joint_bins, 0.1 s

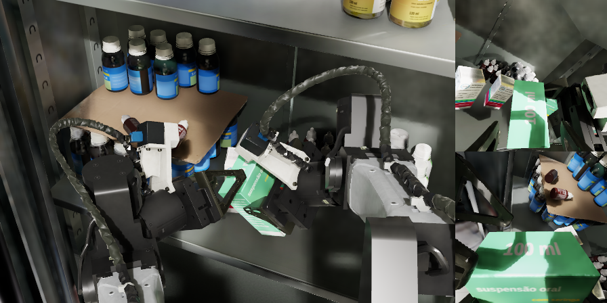R joints 20 80 56 -23 -42 -59, 300 102 172, 25 80 -55, 94 -7 33, 76. L joints 39 39 14 18 62 -32, 259 146 203, 92 -39 -6, -28 -73 63, 65. Camera -271 -94 709, 72 32 -62, 40 -92 0

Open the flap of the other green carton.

128 128 128 128 128 128 188 118 129 127 132 112 128 179
